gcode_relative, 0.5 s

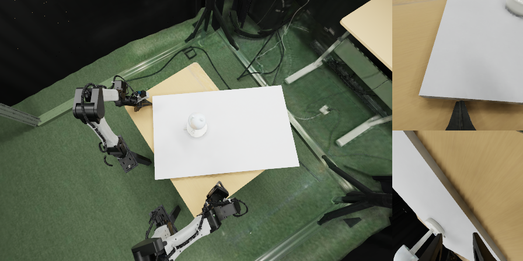R 333 -207 96, 45 42 -79, -79 -24 -57, 38. L 280 401 20, 74 -40 -54, -43 -90 8, 0. Camera 266 -119 1051, 14 21 -97, 83 -56 0

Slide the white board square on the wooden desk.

T1 G91 G1 X43.9 Y-42.9 Z-1.0 A3.0 B-7.3 C-6.5 S51.5
T2 G91 G1 X16.2 Y-2.9 Z-0.1 A-0.1 B0.0 C-0.9 S0.0
